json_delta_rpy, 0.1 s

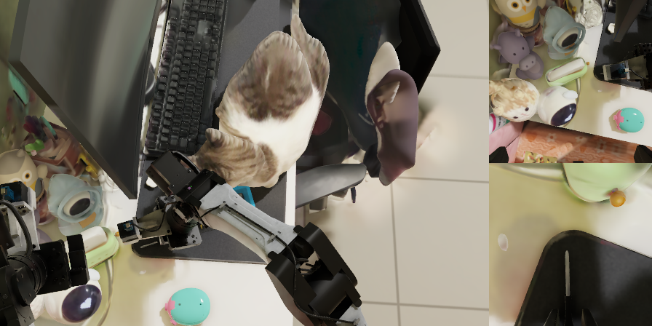R 382 133 26, 0 44 -90, 98 16 8, 19. L 275 278 307, 48 -1 -88, 2 -100 2, 95. Camera -2 30 1101, 43 -7 -90, -15 -99 0

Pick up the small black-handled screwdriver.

{"right": {"position": {"x": -0.5, "y": 0.1, "z": -1.2}, "rotation": {"roll": -0.1, "pitch": 0.1, "yaw": 0.0}, "grip": 0.19}}
